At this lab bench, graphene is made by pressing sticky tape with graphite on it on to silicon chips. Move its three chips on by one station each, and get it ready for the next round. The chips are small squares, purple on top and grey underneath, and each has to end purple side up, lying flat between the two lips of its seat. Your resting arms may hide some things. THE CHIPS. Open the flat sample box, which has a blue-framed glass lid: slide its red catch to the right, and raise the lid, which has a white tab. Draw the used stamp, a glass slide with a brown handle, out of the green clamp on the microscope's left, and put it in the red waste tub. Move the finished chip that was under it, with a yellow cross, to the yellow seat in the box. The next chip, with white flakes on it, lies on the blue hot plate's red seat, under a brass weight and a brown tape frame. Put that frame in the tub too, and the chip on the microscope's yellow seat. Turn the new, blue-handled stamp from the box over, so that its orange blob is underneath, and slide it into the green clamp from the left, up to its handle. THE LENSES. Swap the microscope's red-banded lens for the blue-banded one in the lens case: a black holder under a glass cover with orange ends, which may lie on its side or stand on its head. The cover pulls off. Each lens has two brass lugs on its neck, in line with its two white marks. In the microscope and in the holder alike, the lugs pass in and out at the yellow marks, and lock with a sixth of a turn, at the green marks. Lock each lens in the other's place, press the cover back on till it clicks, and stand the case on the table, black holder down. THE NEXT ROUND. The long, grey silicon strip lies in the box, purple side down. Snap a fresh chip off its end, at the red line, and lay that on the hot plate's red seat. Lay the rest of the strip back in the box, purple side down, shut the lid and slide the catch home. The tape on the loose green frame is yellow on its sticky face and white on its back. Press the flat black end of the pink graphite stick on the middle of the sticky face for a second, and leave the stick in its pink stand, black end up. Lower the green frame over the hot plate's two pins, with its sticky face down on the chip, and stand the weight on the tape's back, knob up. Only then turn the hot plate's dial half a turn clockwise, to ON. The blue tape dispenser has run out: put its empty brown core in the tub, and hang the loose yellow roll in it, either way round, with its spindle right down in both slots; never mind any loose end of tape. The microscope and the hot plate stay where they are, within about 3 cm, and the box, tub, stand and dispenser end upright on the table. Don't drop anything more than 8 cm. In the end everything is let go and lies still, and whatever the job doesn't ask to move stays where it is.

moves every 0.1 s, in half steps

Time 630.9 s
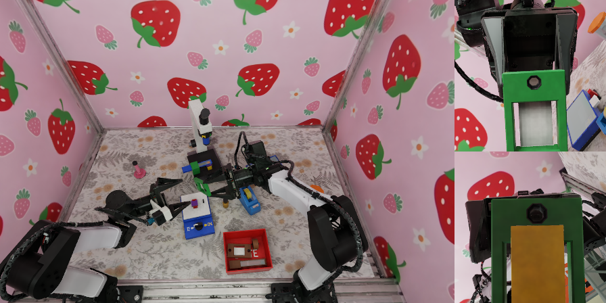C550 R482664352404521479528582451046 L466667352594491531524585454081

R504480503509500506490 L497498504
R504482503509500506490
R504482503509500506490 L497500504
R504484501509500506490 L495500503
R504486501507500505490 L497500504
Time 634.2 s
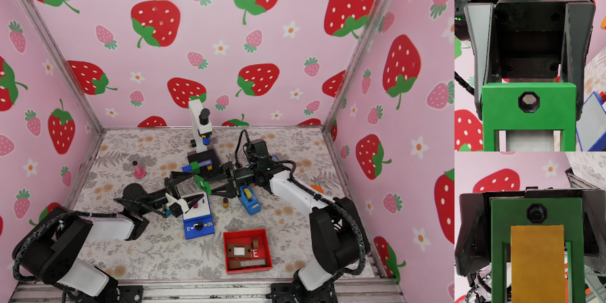C550 R482662353404519481526585454046 L476666358593490535526586456081

L519504510
L519506510495500503489
L519506510495500503489
L519506510495500503494
L513508509
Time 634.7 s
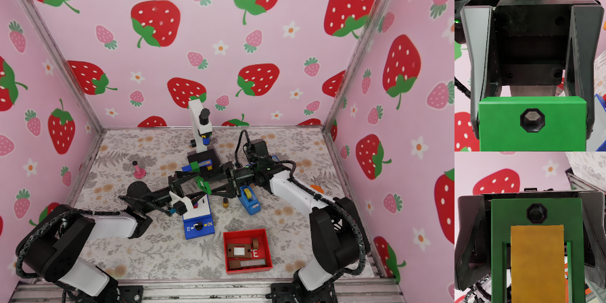C550 R482662353404519481526585454046 L479665359593490535526586456071

L509508506
L507508505
L505506505
L506506503498500502460
L507506503498502502460
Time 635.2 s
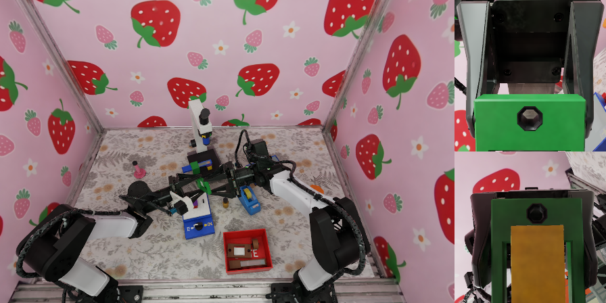C550 R482662353404519481526585455046 L479666360593491535525586455049

L506506503498502502460
L506504503498500502460
L506504503498500502460
L506504503498500502460
L506504503
L506504503
L506504503
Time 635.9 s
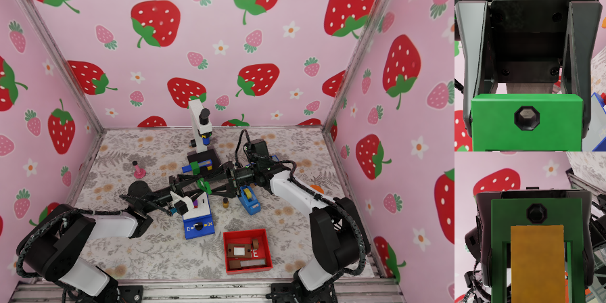C550 R482662353404518481526585455046 L479666360593491535525586455046

L506504503
L504504503
L502504502
L502504502
L502504502
L502504502
L502504502
L502504502
L502504502
L502504500
L500504500
hold
L500504500
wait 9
R500500500500500500531
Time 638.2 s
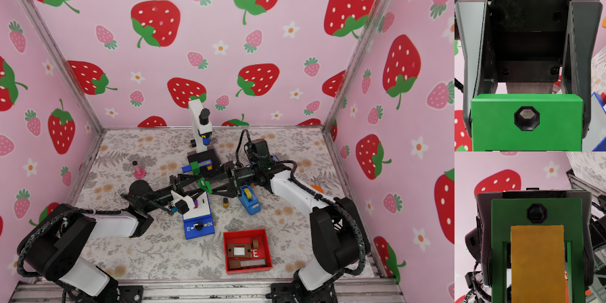C550 R483662353404519481525585454047 L480666360593492535525586455046

R500500500500500500531
R500500500500500500527
L498492498
L496486497507502495490
L496486497507502495490
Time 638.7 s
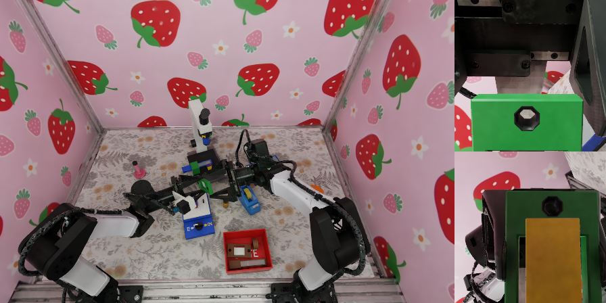C550 R482662353404519482526585455076 L480669360593495536524585452046

L496486497507502495490
L497482495507502495490
R528492503 L497480495507502495490
R555488509 L497482495507502495490
R575480512 L497484495505502495490
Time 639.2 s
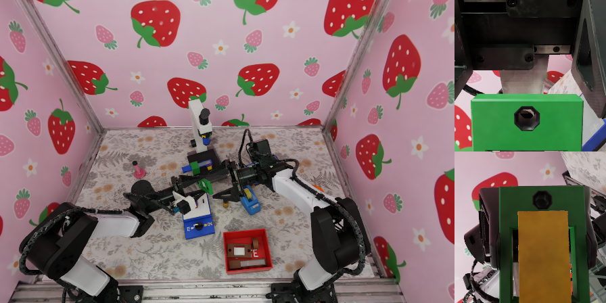C550 R486662354404520482526585454076 L480668360593494536524585452046

R585476514 L497484495505502495490
R557490499497494504500 L478488508493492495490
R531508486491492502500 L457494522481480494490
R512514480489492502500 L441498529471470494490
R504506489491494504500 L430502535464464495490
